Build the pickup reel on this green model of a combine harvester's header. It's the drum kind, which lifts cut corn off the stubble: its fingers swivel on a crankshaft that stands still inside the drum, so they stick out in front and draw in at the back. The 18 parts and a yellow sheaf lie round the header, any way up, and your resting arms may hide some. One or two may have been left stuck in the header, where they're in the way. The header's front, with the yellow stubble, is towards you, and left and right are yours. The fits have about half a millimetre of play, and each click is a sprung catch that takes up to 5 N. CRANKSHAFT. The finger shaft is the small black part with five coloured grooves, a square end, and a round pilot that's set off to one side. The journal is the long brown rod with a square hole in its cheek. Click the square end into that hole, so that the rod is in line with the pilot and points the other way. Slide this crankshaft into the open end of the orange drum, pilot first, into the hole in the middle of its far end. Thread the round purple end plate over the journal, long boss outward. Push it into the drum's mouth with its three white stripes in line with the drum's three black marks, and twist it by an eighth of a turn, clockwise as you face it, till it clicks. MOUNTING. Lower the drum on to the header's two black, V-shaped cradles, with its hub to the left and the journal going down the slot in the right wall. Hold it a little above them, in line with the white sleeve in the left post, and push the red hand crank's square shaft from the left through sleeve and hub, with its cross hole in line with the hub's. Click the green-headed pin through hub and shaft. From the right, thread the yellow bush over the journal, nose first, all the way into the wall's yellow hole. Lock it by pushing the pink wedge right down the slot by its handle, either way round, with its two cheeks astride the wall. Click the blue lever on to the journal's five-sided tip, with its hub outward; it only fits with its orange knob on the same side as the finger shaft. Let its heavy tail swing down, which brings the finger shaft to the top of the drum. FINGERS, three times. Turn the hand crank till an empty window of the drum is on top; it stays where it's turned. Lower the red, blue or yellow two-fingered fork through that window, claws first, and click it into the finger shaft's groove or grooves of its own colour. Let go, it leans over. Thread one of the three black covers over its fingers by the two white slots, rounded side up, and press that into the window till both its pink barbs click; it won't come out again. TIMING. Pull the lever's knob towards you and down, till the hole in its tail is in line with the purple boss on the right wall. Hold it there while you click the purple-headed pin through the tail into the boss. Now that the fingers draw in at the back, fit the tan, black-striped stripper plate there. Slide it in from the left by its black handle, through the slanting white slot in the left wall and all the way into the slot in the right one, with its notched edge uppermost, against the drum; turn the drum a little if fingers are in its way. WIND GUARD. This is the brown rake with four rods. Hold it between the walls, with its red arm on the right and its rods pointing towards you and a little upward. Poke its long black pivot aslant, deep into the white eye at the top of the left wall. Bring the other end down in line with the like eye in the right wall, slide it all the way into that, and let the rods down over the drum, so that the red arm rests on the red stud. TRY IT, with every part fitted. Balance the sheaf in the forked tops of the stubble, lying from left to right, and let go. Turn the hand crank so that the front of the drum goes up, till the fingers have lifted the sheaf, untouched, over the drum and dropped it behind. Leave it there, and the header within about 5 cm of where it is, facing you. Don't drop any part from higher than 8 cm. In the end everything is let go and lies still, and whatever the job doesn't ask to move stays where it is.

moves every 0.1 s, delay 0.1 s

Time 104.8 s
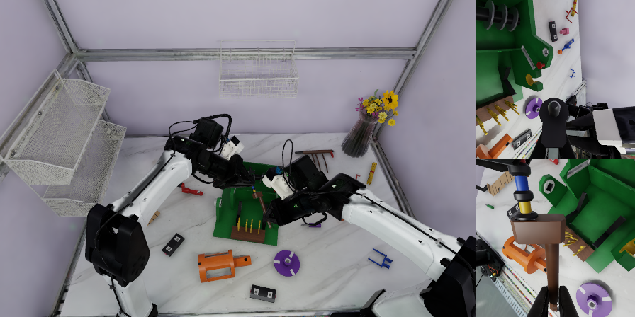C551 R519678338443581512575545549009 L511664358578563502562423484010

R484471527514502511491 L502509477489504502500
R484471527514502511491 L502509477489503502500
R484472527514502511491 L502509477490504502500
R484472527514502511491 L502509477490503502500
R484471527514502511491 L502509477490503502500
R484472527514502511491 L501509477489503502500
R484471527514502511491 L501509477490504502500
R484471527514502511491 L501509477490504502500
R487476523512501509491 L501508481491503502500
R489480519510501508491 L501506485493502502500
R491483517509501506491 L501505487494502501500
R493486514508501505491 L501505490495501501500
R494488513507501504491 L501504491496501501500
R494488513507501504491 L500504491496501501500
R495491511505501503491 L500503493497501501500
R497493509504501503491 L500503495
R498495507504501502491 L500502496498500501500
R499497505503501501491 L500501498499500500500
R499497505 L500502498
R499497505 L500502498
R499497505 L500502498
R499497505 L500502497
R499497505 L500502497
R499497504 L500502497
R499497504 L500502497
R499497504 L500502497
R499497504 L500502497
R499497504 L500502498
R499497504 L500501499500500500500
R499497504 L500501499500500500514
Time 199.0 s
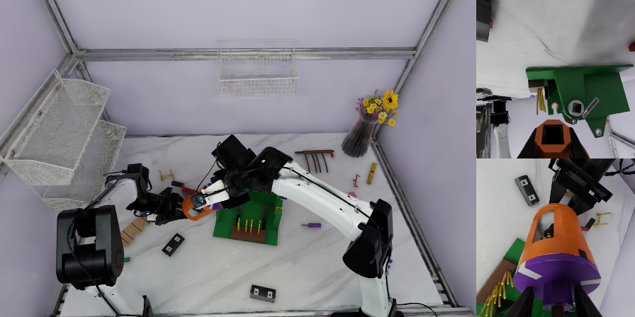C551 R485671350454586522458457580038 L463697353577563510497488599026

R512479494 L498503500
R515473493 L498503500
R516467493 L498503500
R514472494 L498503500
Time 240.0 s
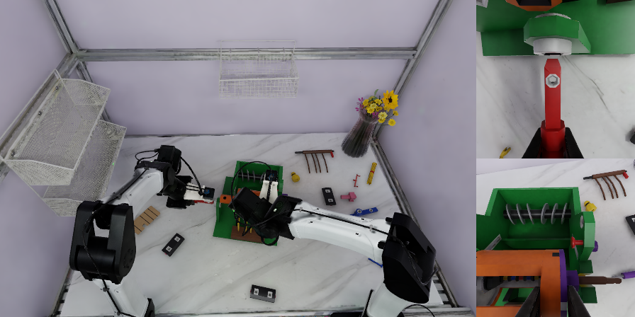C551 R522687357509569572599502486024 L463703366532592523486529405020

hold
hold
R503500500
R505500501
R506500500
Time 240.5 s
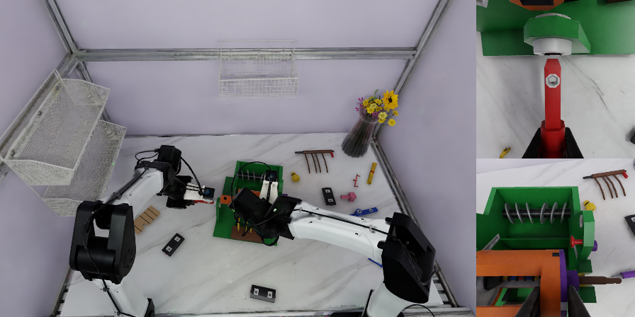C551 R523687357509569572599501486024 L463703366532592523486529405020

R505499501
R502501500
R501504500500499500490
R501505500
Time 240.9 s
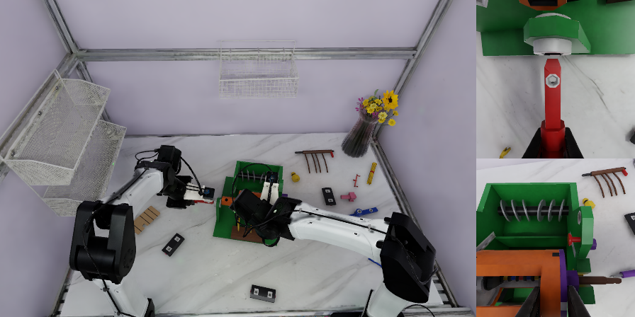C551 R523689357510570571599501485024 L463703366532592523486529405020

R501505500
R501506500
R501507500
R501508500
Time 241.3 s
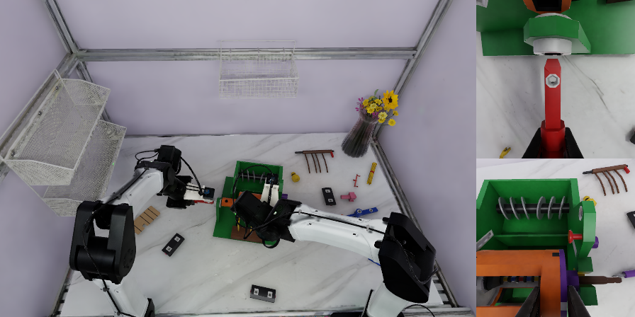C551 R523691356509570571599502486024 L463703366532592523486529405020

R500509500
R499509500
R499510499
R498507500
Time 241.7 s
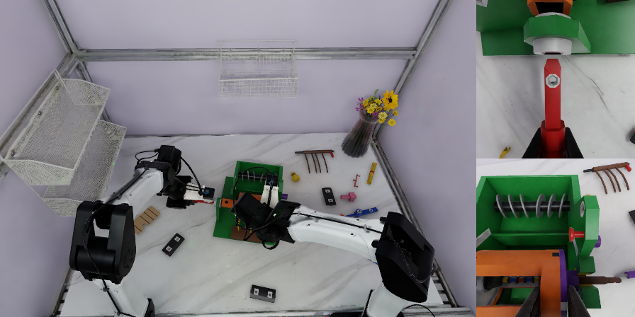C551 R523693357509570571599502486024 L463703366532592523486529405020

R498504501501499500490
R498501502
R498500501
R498499501
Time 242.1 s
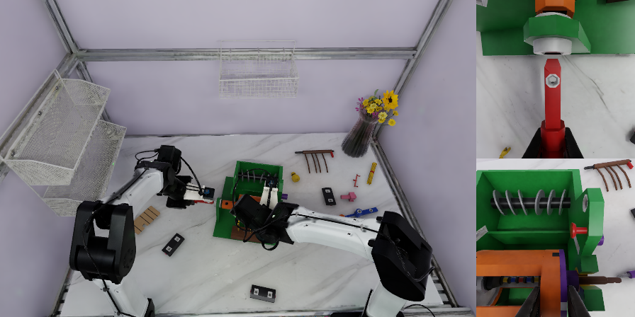C551 R523694357509570571599501486024 L463703366532592523486529405020

R498499501
R498499501
R498499501
R498498501
R499498502
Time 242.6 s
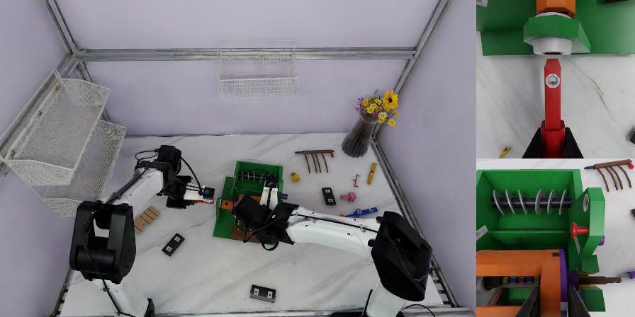C551 R523695357509570571599501486024 L463703366532592523486529405020

R499498501
R500499501
hold
hold
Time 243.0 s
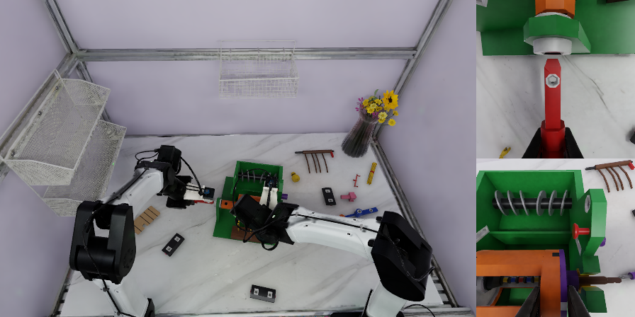C551 R523694357509569572599502486024 L463703366532592523486529405020

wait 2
L502500501
L503499501499501501490
L504499500
L505499499
L506499498
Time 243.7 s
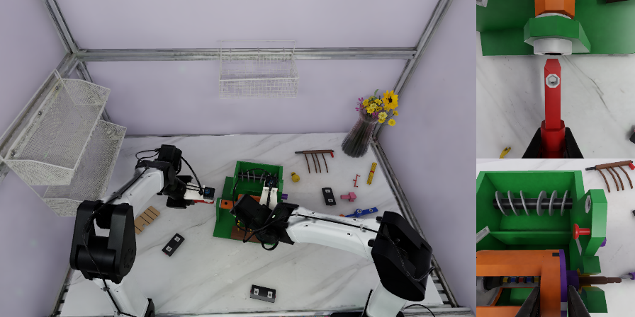C551 R523694357509569572599502486024 L463703366532592523485529405020

L506499499
L505499500
L503499501
L502499501
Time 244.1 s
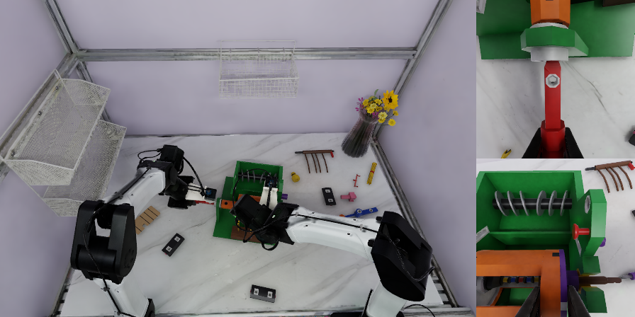C551 R523694357509569572599502486024 L464703366532592522484528405020

L502499501
L502499501
L502499501
L502499501
L502499501
hold
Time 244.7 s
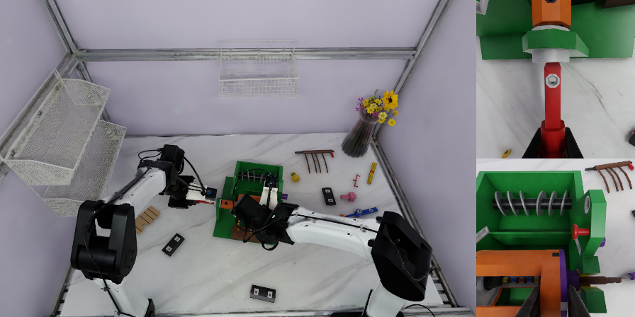C551 R523694357509569572599502486024 L464703366532592523484528405020

hold
hold
hold
L504499500501500500508
L508498499
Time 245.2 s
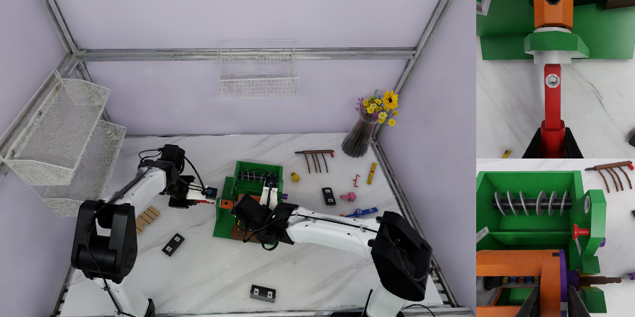C551 R523694357509569572599502486024 L465703366531592522485528405020

L510498499
L511498499
L510498499
L510498499500501500500
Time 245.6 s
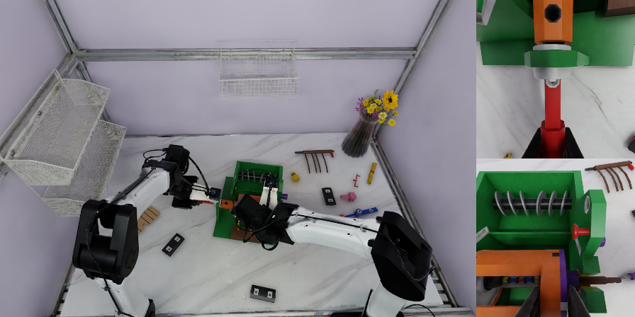C551 R523694357509569572599502486024 L468703365531592522485528405020

L509498498
L509499497
L509500497
L509499498
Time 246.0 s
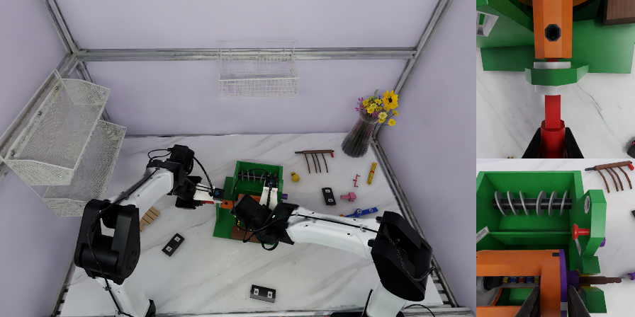C551 R523694357509569572599502486024 L470703365530593522484528405020

L509499498
L508499498500500499500
L506499499
L505499499
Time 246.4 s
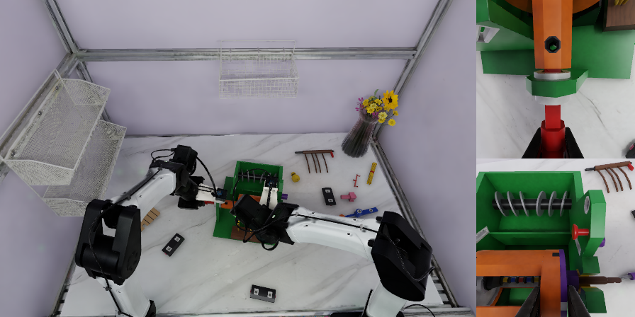C551 R523694357509569572599501486024 L471703365530593522485528405020

L505499499
L505499499
L505499499
L504499499
L504499499
L504499499
L504499499
L503499499
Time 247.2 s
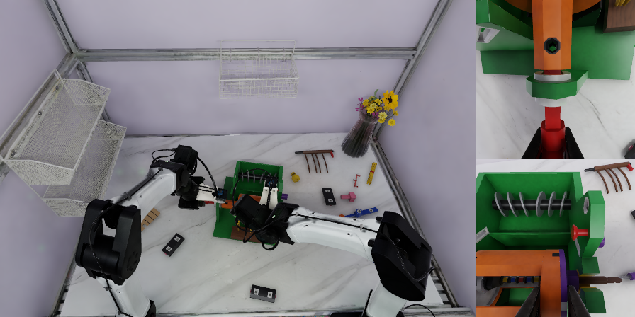C551 R523694357509569572599501486024 L472703365529593522485527405020

L503499499
L502499499
hold
hold
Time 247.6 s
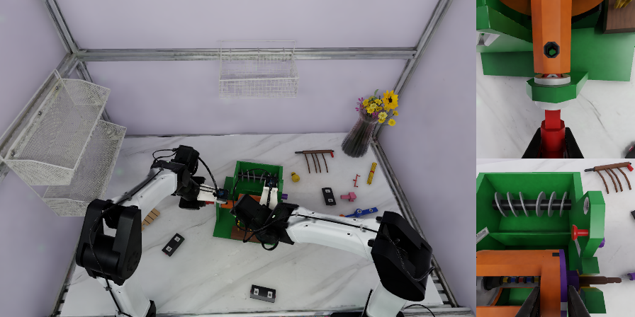C551 R523694357509569572599501486024 L472703365530593522484528405020

hold
L503502498
L505505497499500501500
R499500500 L506503498
L504501499500499502500
hold
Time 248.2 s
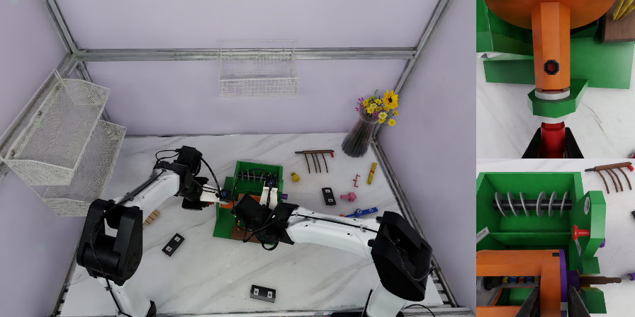C551 R523694357509569572599501486024 L475703364531592523483529406020

L502501500
L504501499
L506501499
L507501499
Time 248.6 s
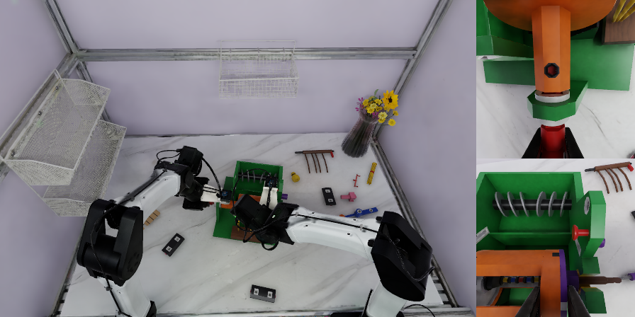C551 R523694357509569572599501486024 L476703364531592523484529406020

L507501499
R498500500 L507501499
L506501499
L505501499
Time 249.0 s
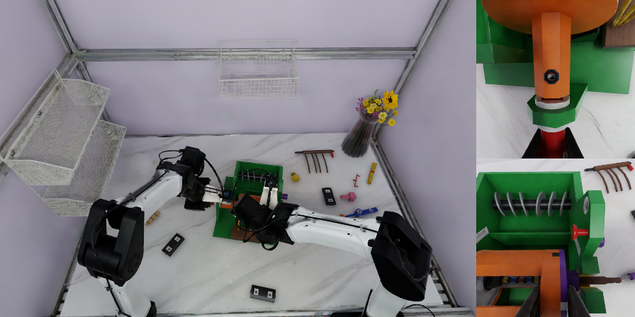C551 R523694357509569572599502486024 L477703364530593523485528405020

L504501499
L504501499
L503501499
L503500500
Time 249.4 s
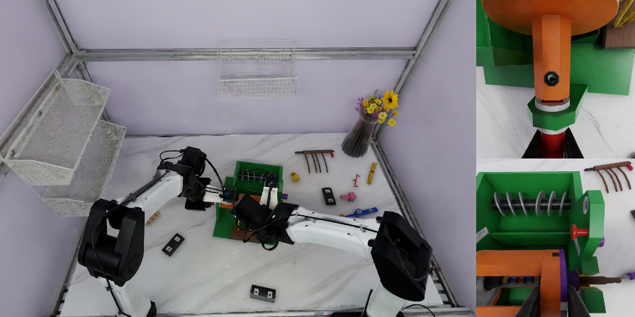C551 R523694357509569572599501486024 L477703364530593523485529405020

L503500500
L503500500
L502500500
L502500500
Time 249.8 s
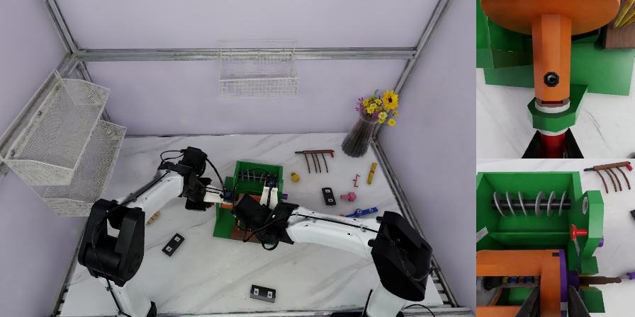C551 R523694357510569572599501486024 L477703364529593523485529405020

L502500500
L502500500
L502500500
L502500500
R499500500500500501509 L502500500
R498500499 L502500500
R498500498 L502500500
R499500498 L502500500
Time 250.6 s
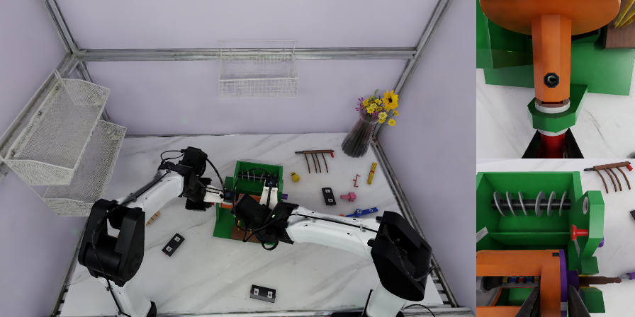C551 R523694357510569572599501486024 L477703364529593523485529405020

R499500498 L502500500
R499500498 L502500500
R500499498 L502500500
R500499498 L502500500
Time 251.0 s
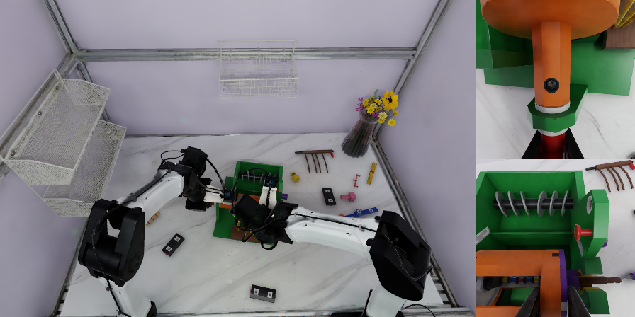C551 R523694357509569572599502486024 L477703364529593523485529405020

R500499499 L502500500
R499499499 L502500500
L502500500
L502500500
L502500500
L502500500
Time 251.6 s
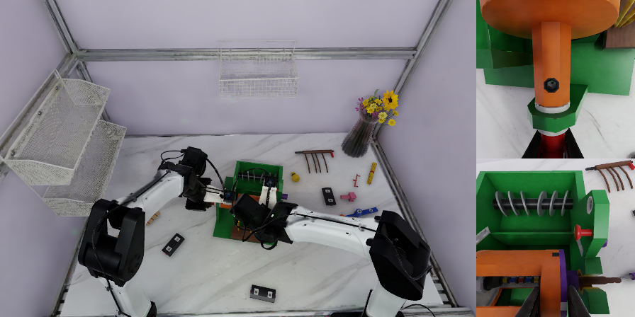C551 R523694357509569571599502486024 L477703364529593523485529405020

L502500500
L502500500
L502500500
L502500500
R500500500 L502500500
R500501500 L502500500
R500501500500500500514 L502500500
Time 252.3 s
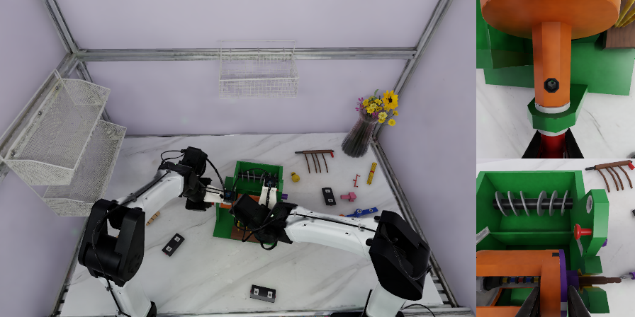C551 R523694357509569571599502486024 L477703364529593523485529405020

R500501500500500500512 L502500500
R500501499500500500507 L502500500
R505504499 L502500500
R505504499 L502500500
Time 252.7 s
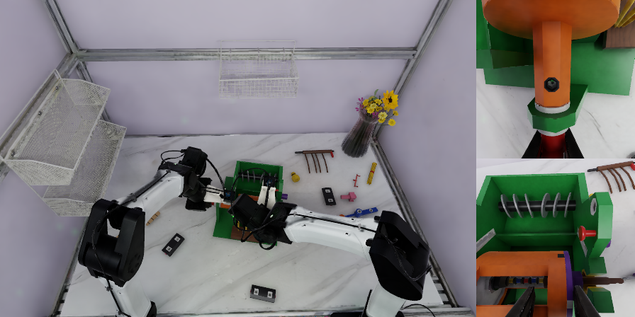C551 R521694357508569572599504486036 L477703364529593523485529405020

R505504499 L502500500
R504500495 L502500500
R503497491 L502500500
R502491485 L502500500
R502486480 L502500500
R501478476 L502500500
R502471474 L502500500
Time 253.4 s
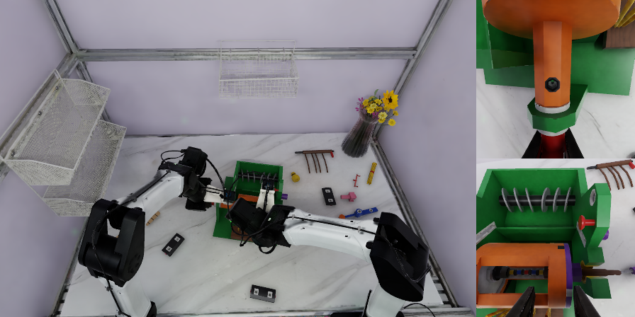C551 R520693353509569571599502487036 L477703364529593523485529405020

R505474480 L502500500
R511481489 L502500500
R514490496499503497500 L502500499
R513493498499502497500 L502500500
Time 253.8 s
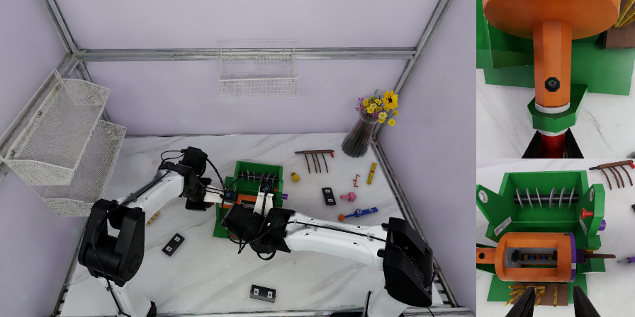C551 R518688348507570572599504487036 L477703364529593523485529405020

R511493499 L502500500
R510494499 L502500500
R508493499 L502500500
R506494500 L502500500
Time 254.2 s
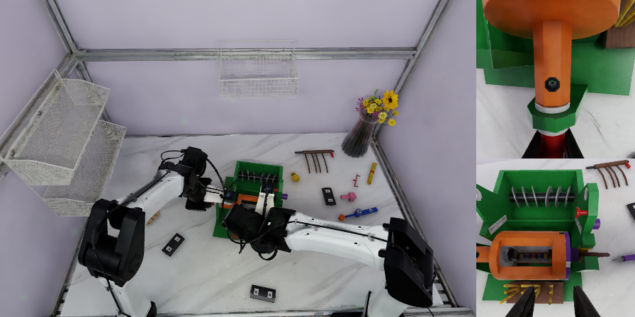C551 R520688348508570571599502487036 L477703364529593523485529405020

R504496501 L502500500
R501498501 L502500500
L502500500
L502500500
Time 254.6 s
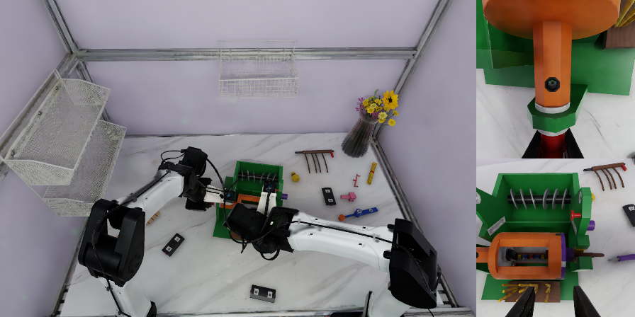C551 R521686347509570571599502486036 L477703364529593523485529405020

L502500499
L502500499496500500500
L502501499493500501500
L501501499488500501500
L501501498485500502500
L501501498483500502500
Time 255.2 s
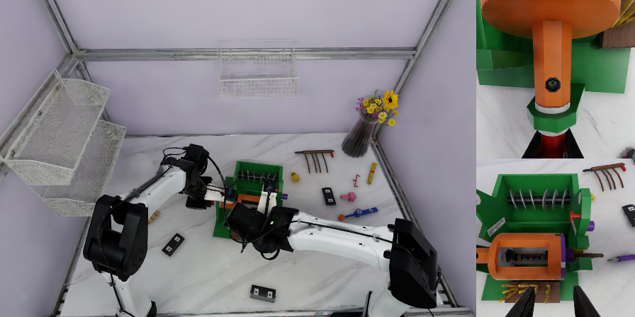C551 R521686347509570571599502486036 L477703364526596514484519403020

L501501497483500501500
L501501497485500500500
L501501498487499499500
L501501498491499497500
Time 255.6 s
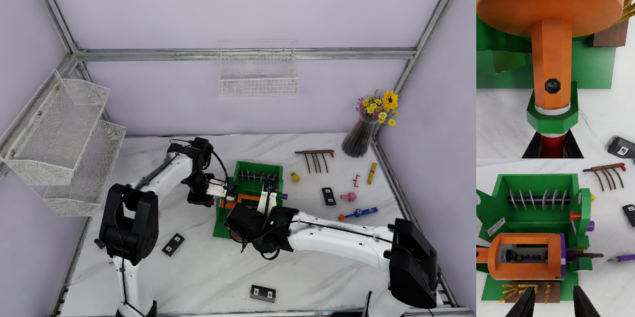C551 R521686347509570571599502486036 L477703364521598500483504402020

L501501498494499496500
L501501499497499496500
L501501499497499496500
L502501500497499496500
L502501500497499496500
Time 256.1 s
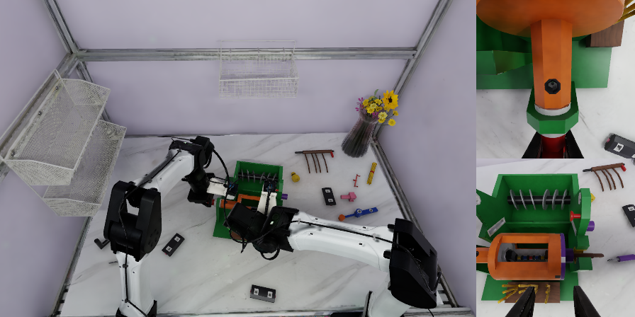C551 R521686347509570571599502486036 L477703364521598498483501401020

L502501500498499496500
L501501500499500497500
L501501499
hold
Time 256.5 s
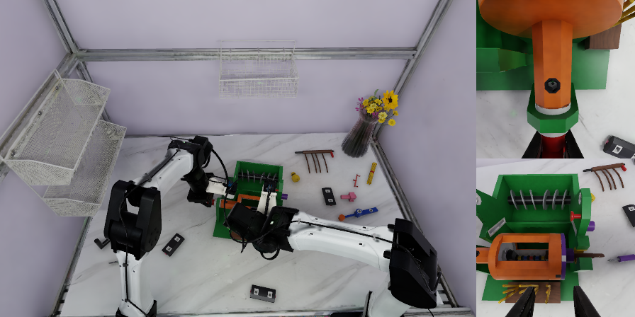C551 R521686347508570571599502486036 L477703364524597496484500401020

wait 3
L499500500500500501500
L497500500
L497500500500500502514
L497500500500500502511
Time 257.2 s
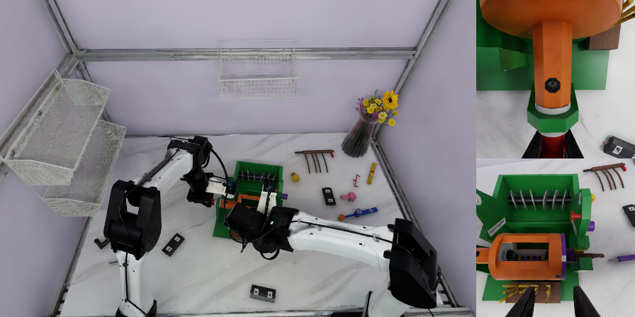C551 R521686348508570571599502486036 L478703364525597496484500401022

L493501501501500504506
L488503501501499507500
L484504502502499509500
L483504502502499509500
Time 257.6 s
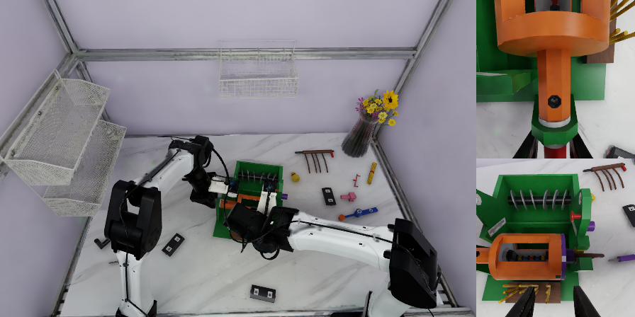C551 R521686348508570571599502486036 L481702363531595495483500401031

L482499503502499509500
L482494502501499508500
L482485502501499507500
L482476503502500506500
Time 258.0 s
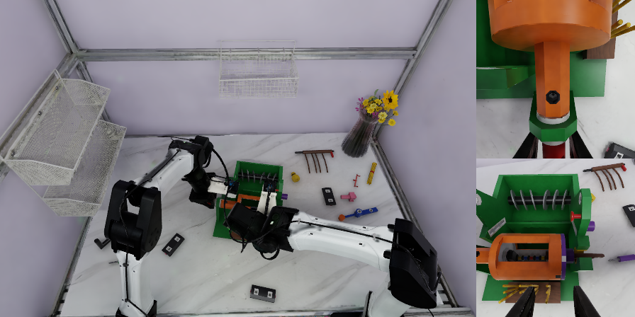C551 R521686348508570571599502486036 L479702363528596495483500401031

L479468505502500505500
L478464503501500505500
L481472500501500505500
L485484497500500506500
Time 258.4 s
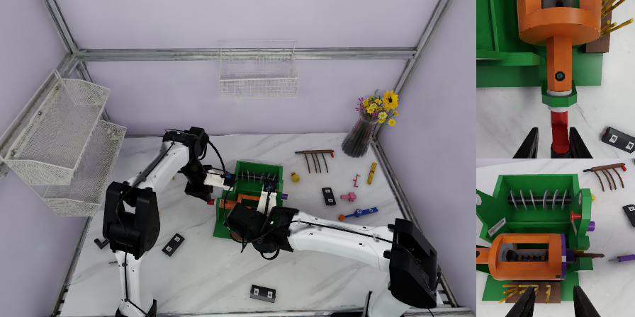C551 R521686348508570571599502486036 L476693366528596497483501401031

L488494496500500506500
L489495498501500505500
L489494500501499505500
L490494500502499505500
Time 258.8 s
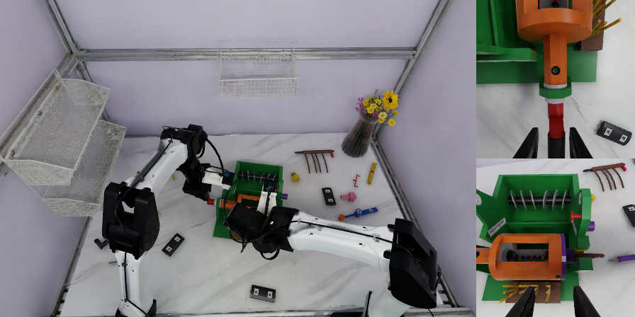C551 R521686348508570571599502486036 L476693364526596495483499401031

L491494500502499504500
L493495501502499502500
L496494501
L498494501
